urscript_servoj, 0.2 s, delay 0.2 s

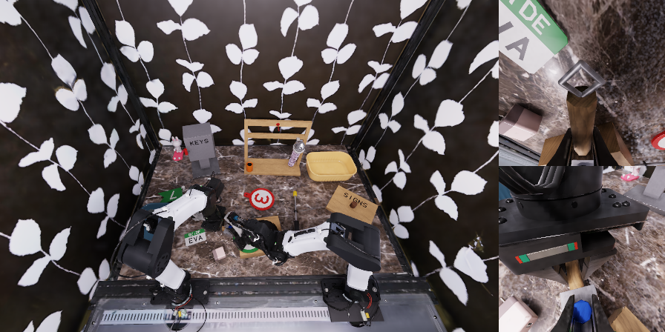R joints 68 107 48 30 10 5, 209 133 78, 49 73 -48, 83 -56 0, 16. L joints -21 88 54 -54 12 -91, 227 179 52, -6 -20 -98, 94 -34 1, 20. Camera -131 74 873, 64 -2 -77, -1 -100 1
servoj([1.1890, 1.8622, 0.8452, 0.5223, 0.1821, 0.0930]) # right
rq_move(211) # right
servoj([-0.3580, 1.5395, 0.9480, -0.9411, 0.2025, -1.5954]) # left
rq_move(202) # left

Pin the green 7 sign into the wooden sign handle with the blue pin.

servoj([1.1880, 1.8815, 0.8368, 0.5075, 0.1808, 0.0968]) # right
rq_move(250) # right
servoj([-0.3598, 1.5396, 0.9480, -0.9413, 0.2002, -1.5969]) # left
rq_move(238) # left
